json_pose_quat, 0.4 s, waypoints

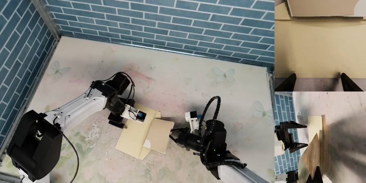R 325 -87 47, 26 85 -45, -6 -45 -89, 1. L 359 86 20, -7 -40 -91, -98 20 -2, 80. Camera 159 6 763, 41 8 -91, 19 -98 0
{"right": {"position": [0.325, -0.087, 0.047], "rotation": [0.514, -0.848, 0.094, -0.095], "gripper": 0.001}, "left": {"position": [0.359, 0.086, 0.020], "rotation": [0.157, 0.615, -0.760, 0.138], "gripper": 0.080}}

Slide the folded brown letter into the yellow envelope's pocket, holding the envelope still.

{"right": {"position": [0.327, -0.067, 0.035], "rotation": [0.522, -0.841, 0.109, -0.085], "gripper": 0.000}, "left": {"position": [0.354, 0.088, 0.010], "rotation": [0.162, 0.618, -0.759, 0.123]}}
